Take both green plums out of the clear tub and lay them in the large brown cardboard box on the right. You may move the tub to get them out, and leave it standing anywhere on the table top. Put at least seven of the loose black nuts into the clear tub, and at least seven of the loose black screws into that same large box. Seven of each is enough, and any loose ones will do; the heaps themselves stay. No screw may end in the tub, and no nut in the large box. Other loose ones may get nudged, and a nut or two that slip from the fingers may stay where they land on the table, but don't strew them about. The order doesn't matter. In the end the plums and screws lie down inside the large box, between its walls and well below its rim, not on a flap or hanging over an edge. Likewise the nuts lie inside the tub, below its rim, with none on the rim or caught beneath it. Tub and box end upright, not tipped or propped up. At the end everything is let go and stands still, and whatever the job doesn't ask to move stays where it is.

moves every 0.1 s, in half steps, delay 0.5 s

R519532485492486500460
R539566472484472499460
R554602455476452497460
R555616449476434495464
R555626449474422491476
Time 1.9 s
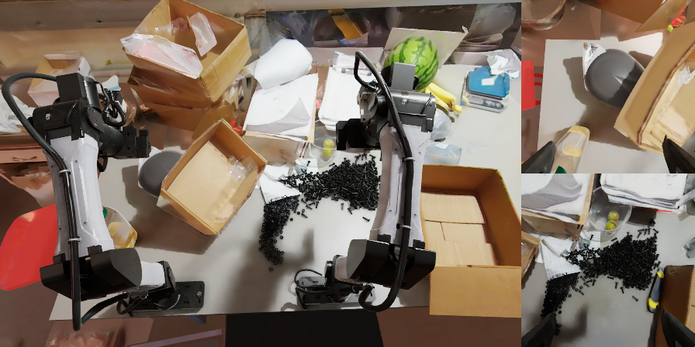C556 R551642367497588547600503502092 L413641364496588548600501506092

R558632453475416487494
R552640461475414483500
R550646462475414481500
R537644472475418477500
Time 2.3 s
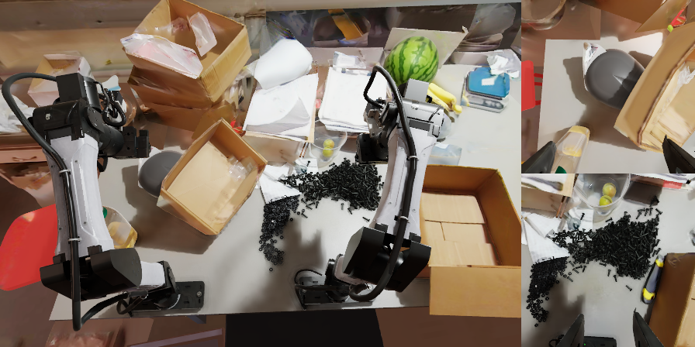C556 R560658359492595531599504512023 L413641364496588548600501506092

R529640479475422475500
R519616485479440479500
R511596487483454485500
R506566492490472492500
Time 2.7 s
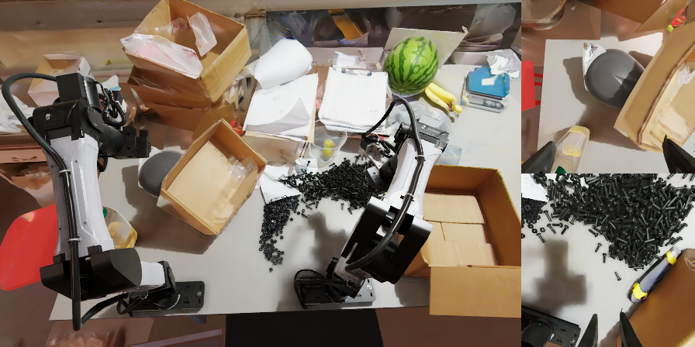C556 R570686352489599511586504551017 L413641364496588548600501506092

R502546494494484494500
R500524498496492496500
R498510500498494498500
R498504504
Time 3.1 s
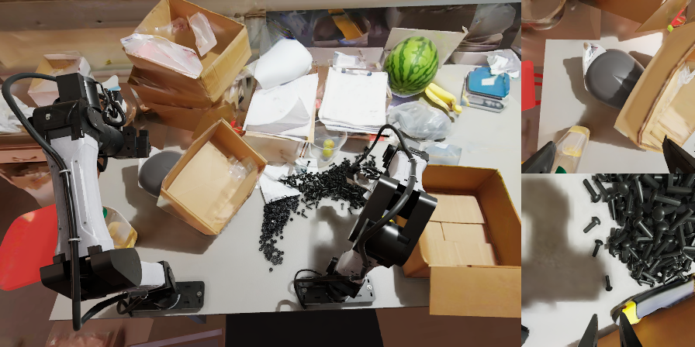C556 R573706349497600499569503572017 L413641364496588548600501506092

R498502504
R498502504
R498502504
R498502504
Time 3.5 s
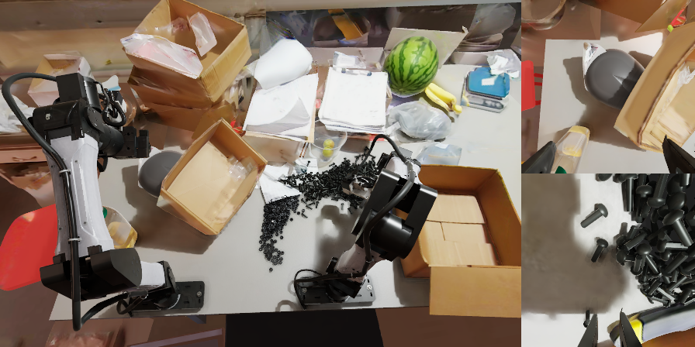C556 R574710348499600497567503574017 L413641364496588548600501506092

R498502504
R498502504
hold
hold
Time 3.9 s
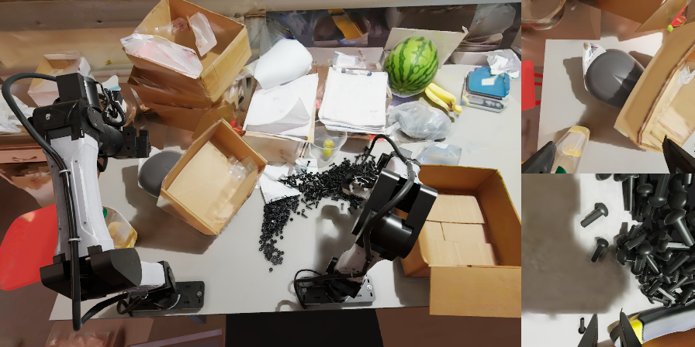C556 R574710348499600497567503574017 L413641364496588548600501506092

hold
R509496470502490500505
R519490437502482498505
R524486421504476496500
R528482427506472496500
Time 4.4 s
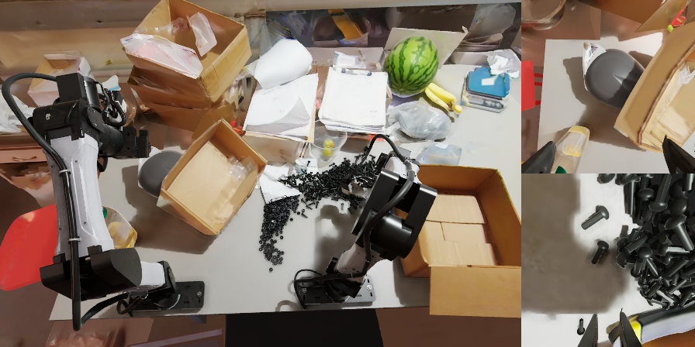C556 R573710349499600497566503575017 L413641364496588548600501506092

R521488443504474496500
R512492455502478498500
R503496476500484500500
R500500490498490502500
R498500496
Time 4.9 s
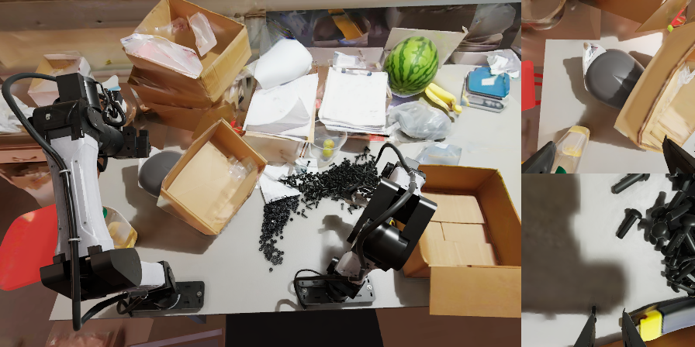C556 R576710339500600498559501580021 L413641364496588548600501506092

R498500496
R500498494
R500498494
R500498494
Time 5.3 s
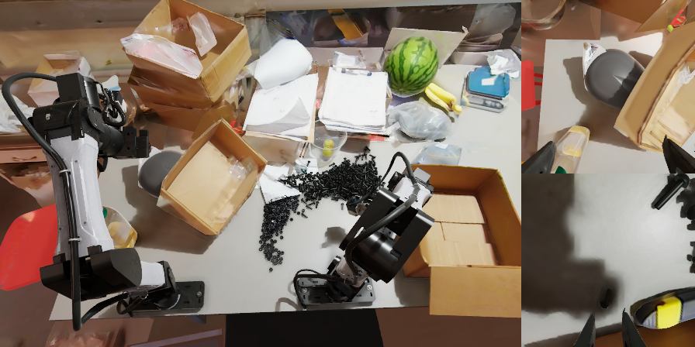C556 R577710334500600499551501586021 L413641364496588548600501506092

R500498494
R500498494
R500498496
R500498496
R500498496
R500498496
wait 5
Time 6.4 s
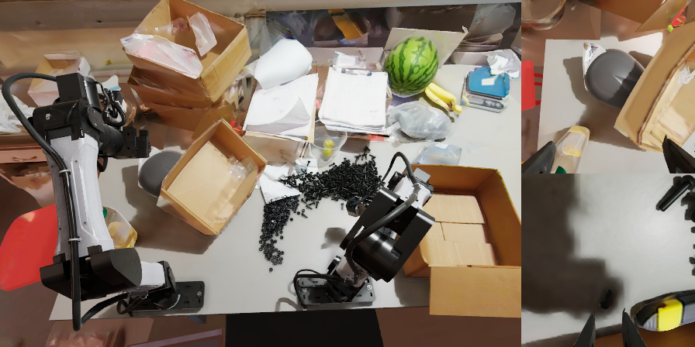C556 R577710334500600498550502587021 L413641364496588548600501506092

hold
hold
hold
hold
R506514498
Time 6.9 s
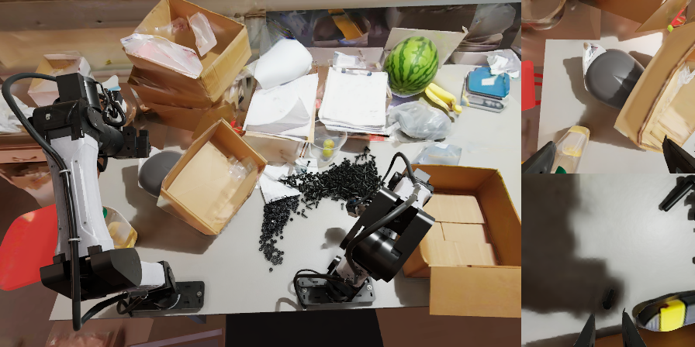C556 R577710334499600498550503586021 L413641364496588548600501506092

R510530493
R506540490
R498540492
R494530498
R492522502
R492514504
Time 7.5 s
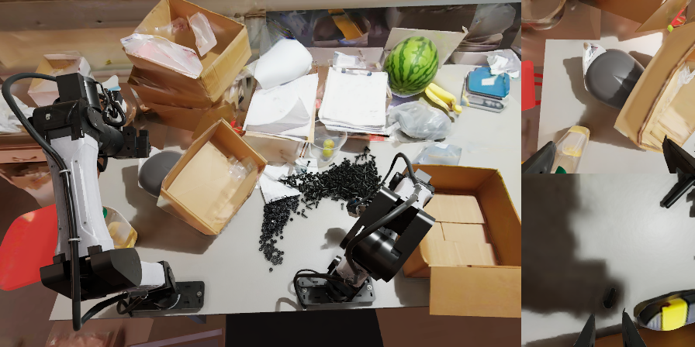C556 R578711333500600498551502586021 L413641364496588548600501506092

R494510504
R496508504
R496508502
R496508502
